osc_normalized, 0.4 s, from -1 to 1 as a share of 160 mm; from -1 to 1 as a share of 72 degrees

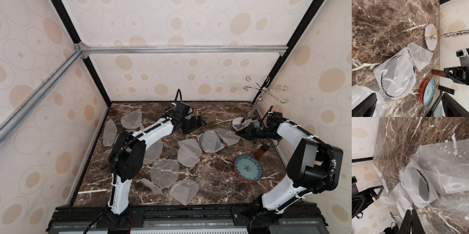R 376 -297 123, 38 70 -61, -32 -52 -79, 0. L 409 -77 139, 27 -73 -63, -8 -67 74, 92. Camera -58 62 795, 64 -1 -77, -1 -100 1

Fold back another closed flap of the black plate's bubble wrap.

[-0.003, 0.009, -0.003, 0.002, 0.002, 0.004, 1.00, 0.130, -0.217, -0.079, -0.032, 0.094, 0.004, -0.93]
